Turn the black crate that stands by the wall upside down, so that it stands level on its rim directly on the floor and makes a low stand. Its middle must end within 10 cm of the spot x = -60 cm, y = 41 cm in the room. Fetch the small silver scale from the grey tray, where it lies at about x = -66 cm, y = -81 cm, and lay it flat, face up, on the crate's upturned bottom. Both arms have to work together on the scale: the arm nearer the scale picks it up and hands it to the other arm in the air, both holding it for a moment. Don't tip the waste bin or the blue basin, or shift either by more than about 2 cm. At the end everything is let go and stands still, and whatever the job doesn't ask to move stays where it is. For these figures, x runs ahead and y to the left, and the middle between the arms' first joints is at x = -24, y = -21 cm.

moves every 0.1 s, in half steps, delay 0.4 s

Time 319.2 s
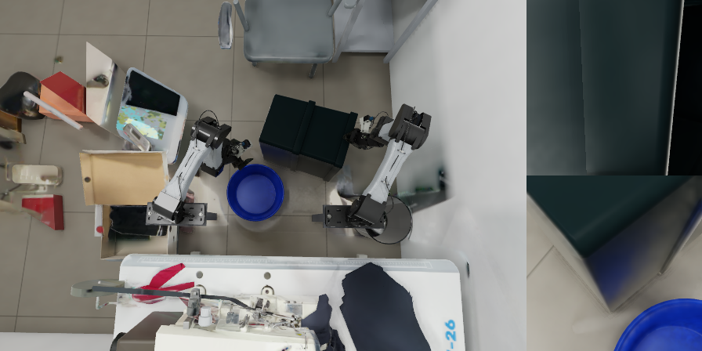C581 R482822333563568537552499414089 L597818349453583530579555472032

L494494502
L496494500
L498496502502500502507
L498496502
hold
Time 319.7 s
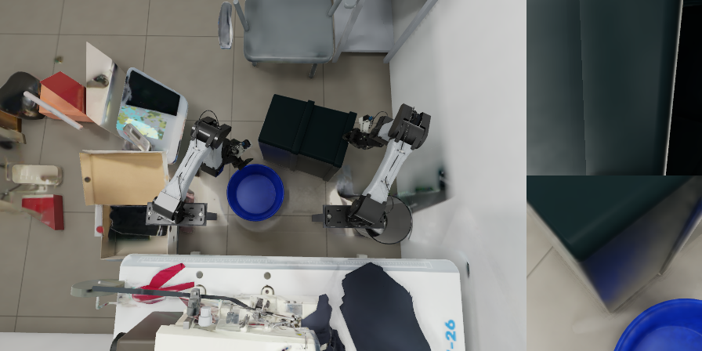C581 R482822333563568537552499414089 L596817349451582530578557473030

hold
hold
L508498496
L514500492
L522498490
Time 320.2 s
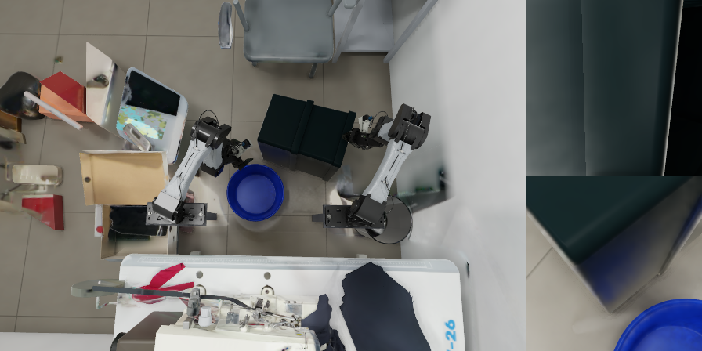C581 R482822333563568537552499414089 L595817349449581531577558474029

L532498490500500498507
L540502490502502500500
L550506494506504500500
L560512500508506500507
L566516506508506498500
L572520504508504498500
L574524501506504494507
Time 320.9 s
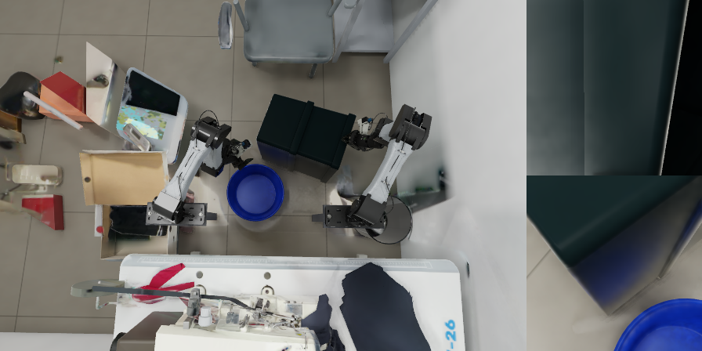C581 R482822333563568537552499414089 L595817345446580527576560474027

L572526498504506488500
L570532488500506486507
L564538478494506486500
L566540476492506486507
L564540476492508484500
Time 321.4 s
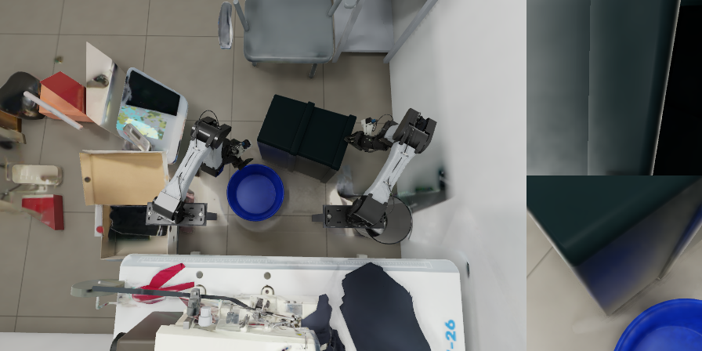C581 R482822333563568537552499414089 L598816347438572532569569479024

L564540476492508484507
L564540476490506486500
L564540478490506486507
L560538478492506482540
L554534480492506482540
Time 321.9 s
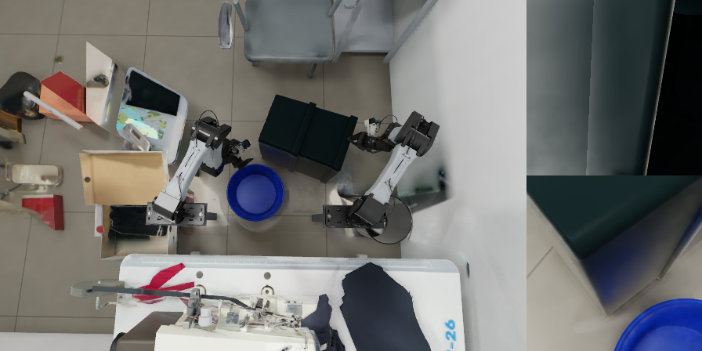C581 R482822333563568537552499414089 L601817347436569534567572481020

L550534478488506482535
L552536476486508480516
L552538474486508480508
L544538470484506480500
L532536476484504482500
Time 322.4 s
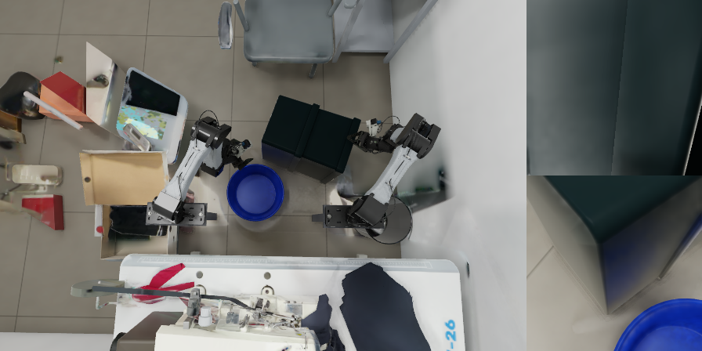C581 R482822333563568537552499414089 L602818347434566535565574483057

L520528482486500484500
L516520490490500486500
L512514494492500490500
L508508496496500494500
L504504498
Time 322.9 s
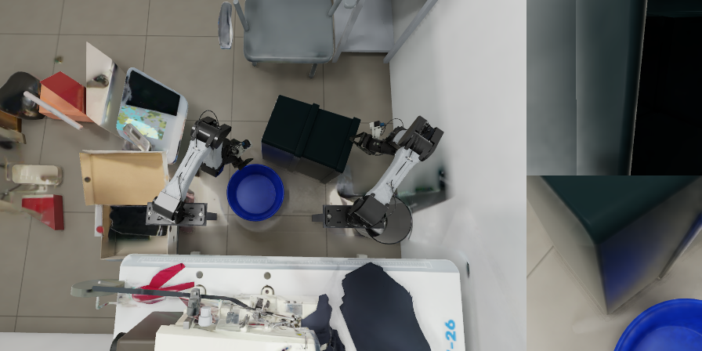C581 R482822333563568537552499414089 L607820345437569536566572479073

hold
hold
hold
hold
L484498498496508494500
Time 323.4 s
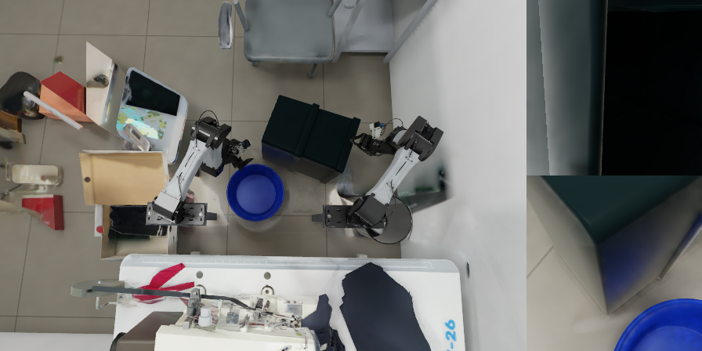C581 R482822333563568537552499414089 L609822344441574533571567477073

L472496496494514488500
L460490486486516488500
L472476500488510492500
L478478506492504494495
L486482510496502494495
L486482510498500494490
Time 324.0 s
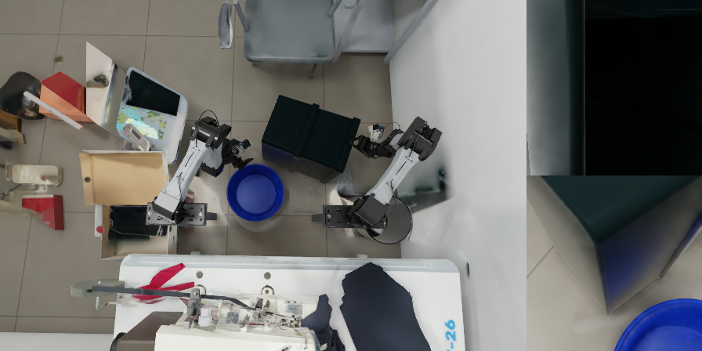C581 R482822333563568537552499414089 L607825342446576536572564473073

L482486508498498494491
L480490506498498494494
L478494506498496494500
L478494504498496494500
L478494504498494494495
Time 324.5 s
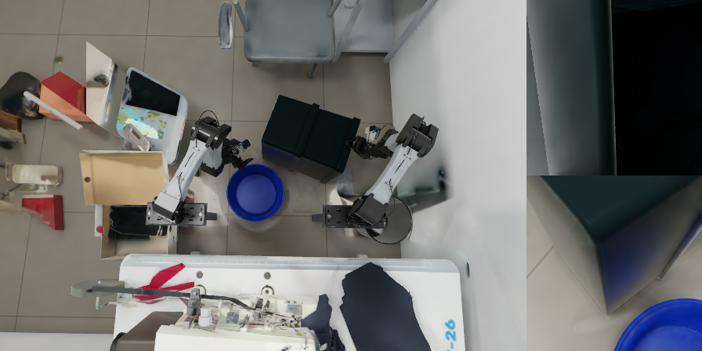C581 R482822333563568537552499414089 L603824341448578536571562468064

L480494500496494496495
L482496500496494494490
L484496500496494494490
L486498498494494494490
L490500496494494492490
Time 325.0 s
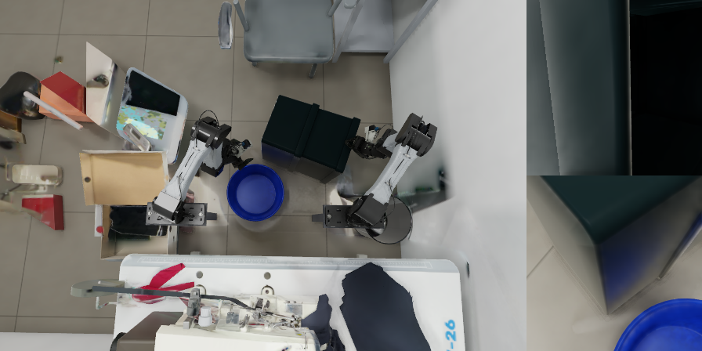C581 R482822333563568537552499414089 L602823342449577538571562467057

L492502496494494490490
L494504494492494488490
L496506494492494488490
L500508492490496486490
L502508492490496484490
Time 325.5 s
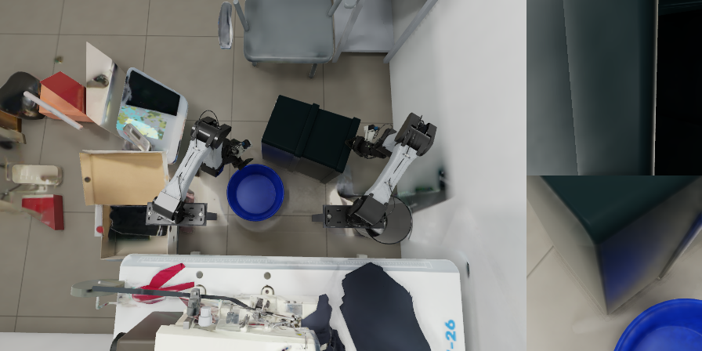C581 R482822333563568537552499414089 L600822343447575539569565469040

L500510492490496484495
L502510492490496484495
L504512490488496484495
L508512490490496484505
L508512490490496484500
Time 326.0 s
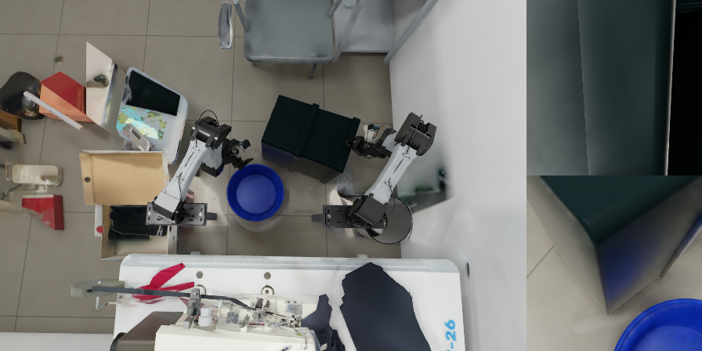C581 R482822333563568537552499414089 L599821343445574539568567470031

L508512490490496484500
L508512490490496484500
L508514490490496484500
L508512490490496484500
L508512490490496484500
L508512490490496484500
L508512490490496484500
L508512490490496484500
L508514488490496484500
L508512490490496484500
L502502494494498490500
L496492500496500494500
L496488502496500492500
L498484502494500490500
L506482504494498488500
L512480506492498486500
L522480508494498486500
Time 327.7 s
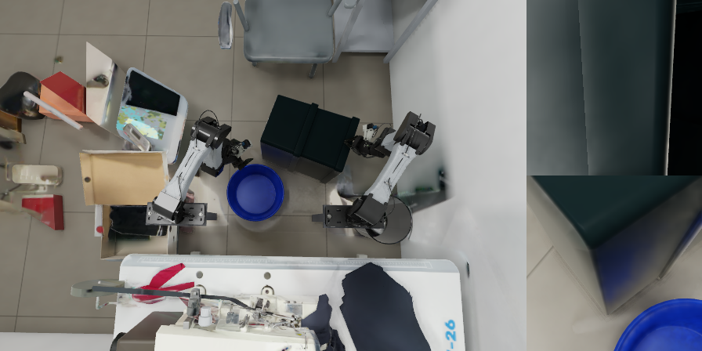C581 R482822333563568537552499414089 L598821344445574539569566470031

L532478514496496486500
L540480518496496486500
L546482524500496486500
L556486526504496486500
L562492526506496488500
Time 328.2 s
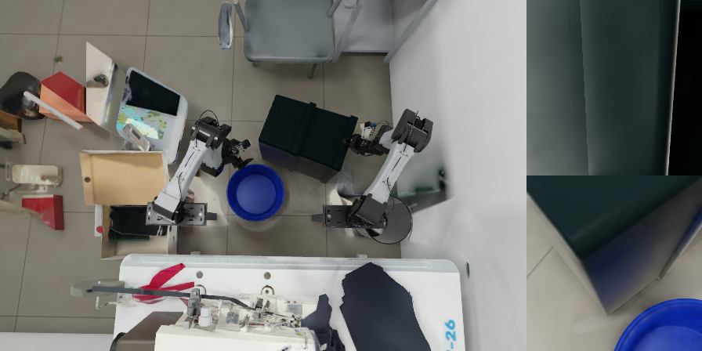C581 R482822333563568537552499414089 L596819345446575537570565471031

L566496520508498490505
L568502512510502494500
L562504506508504496500
L558502508508506496500
L556502510506506496500
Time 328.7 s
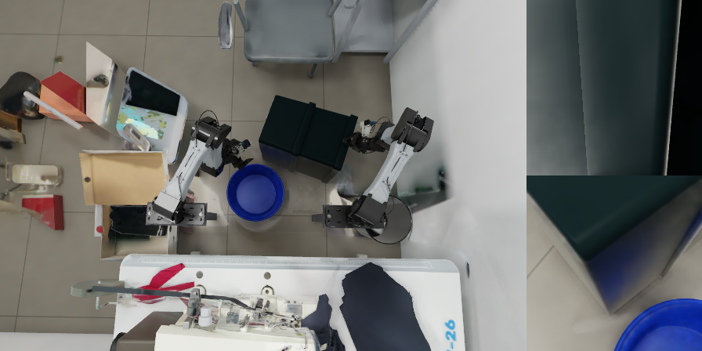C581 R482822333563568537552499414089 L596819345444577531571564471030

L556502510506506498500
L554500510506506496500
L552500510506506496500
L552500510506506498500
L550500510506506498500
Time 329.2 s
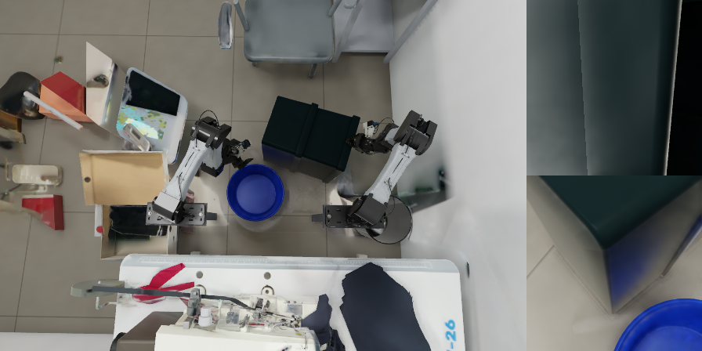C581 R482822333563568537552499414089 L600820345442575532570566473029

L546498510506506496500
L542496512504506494500
L542496512504506494500
L542496512504508494500
L542496512506508494500
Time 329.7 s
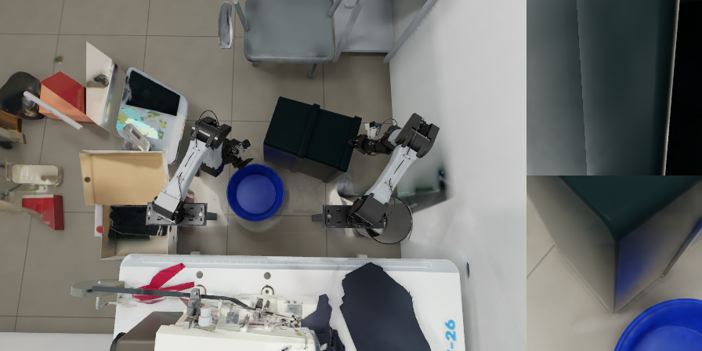C581 R482822333563568537552499414089 L603821344440573532569568474029

L540496512504506494500
L536496510504506492505
L514500506502500494505
L490500498
L490502498498496498505
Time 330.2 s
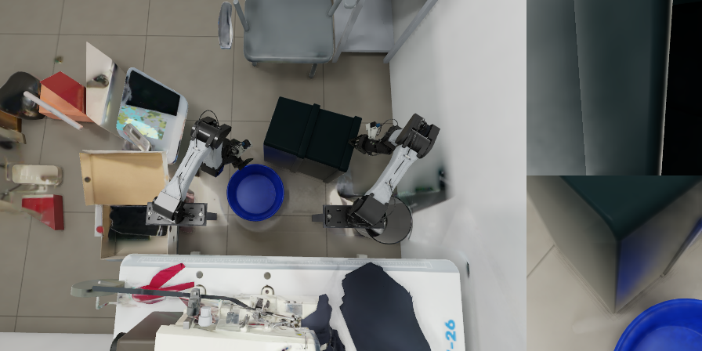C581 R482822333563568537552499414089 L605821344440573534568568473027

L490502498
L492504498498496498505
L492504498
L492504498498496496505
L494506496498496496500
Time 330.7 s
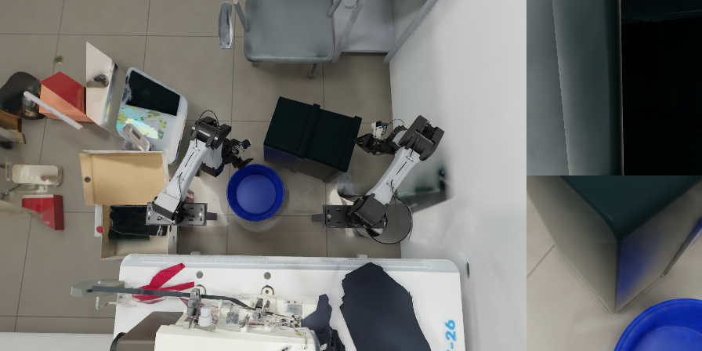C581 R482822333563568537552499414089 L609821346442573537568568473020

L494506496496496494505
L496506496496496494500
L496506496496496494505
L496508496496496494500
L496508496496496492505
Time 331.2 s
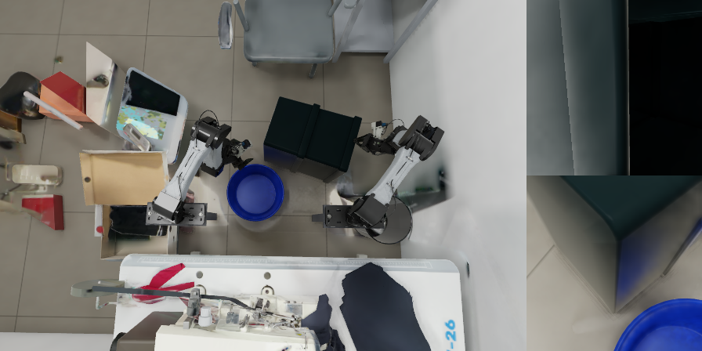C581 R482822333563568537552499414089 L609820346441572537567569473014

L498508496496496492500
L498508494496498492500
L500508494496498492540
L500508494496498494540
L490500494496498500525
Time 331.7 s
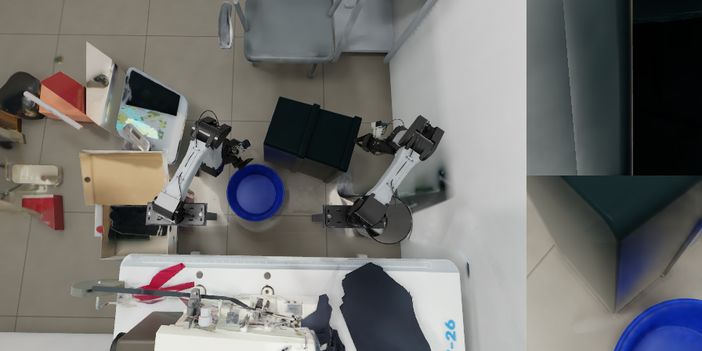C581 R482822333563568537552499414089 L608820346441571538567569473012

L478488500502498510505
L478486502504498512500
L476486502504498512500
L480486504506498512500
L482488504504498510500
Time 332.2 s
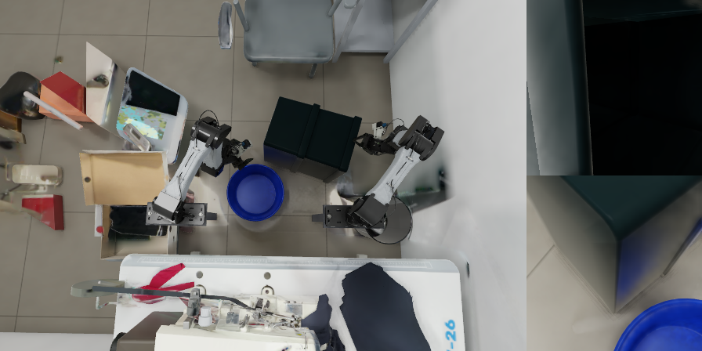C581 R482822333563568537552499414089 L612823345448578534573562471053

L496470504504498506500
L510454500
L508458488496498484495
L508470482492498466495
L502486468482498456490
